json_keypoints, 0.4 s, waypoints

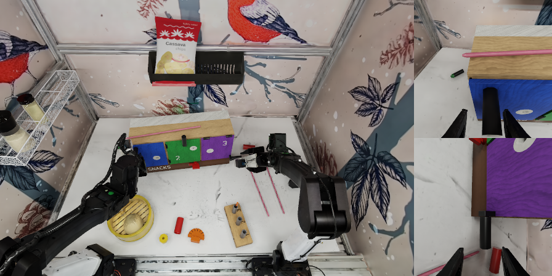R 400 -211 108, 48 57 -67, 76 10 64, 42. L 350 231 199, 91 15 -38, 16 -99 -1, 39. Camera -116 -31 883, 63 -2 -77, -1 -100 2
{"right": {"points": [342.7, -279.3, 187.7, 376.2, -213.9, 87.8, 423.9, -207.5, 127.5]}, "left": {"points": [240.4, 213.6, 244.0, 354.8, 202.2, 198.6, 345.6, 260.6, 199.3]}}

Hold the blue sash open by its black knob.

{"right": {"points": [317.8, -262.8, 218.4, 353.0, -195.2, 120.8, 402.4, -195.8, 157.6]}, "left": {"points": [245.8, 210.8, 246.5, 361.4, 195.4, 205.3, 353.7, 255.1, 205.4]}}
